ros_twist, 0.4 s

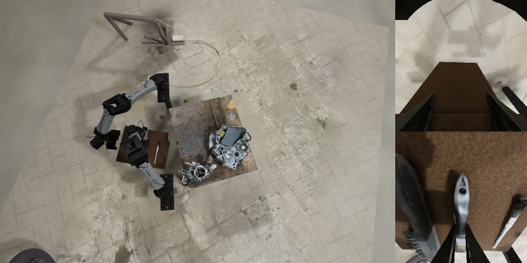R -164 -24 315, -1 0 -100, 98 -22 -1, 17. L -370 34 259, 6 1 -100, 20 98 2, 91. Camera 180 -331 1798, 2 25 -97, 100 -7 0

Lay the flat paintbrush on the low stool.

right_twist: {linear: {x: -0.001, y: 0.001, z: -0.007}, angular: {x: -0.01, y: -0.01, z: 0.01}}
right_gripper: {position: 0.052}
left_twist: {linear: {x: -0.001, y: 0.000, z: 0.001}, angular: {x: 0.00, y: 0.00, z: 0.00}}
left_gripper: {position: 0.091}
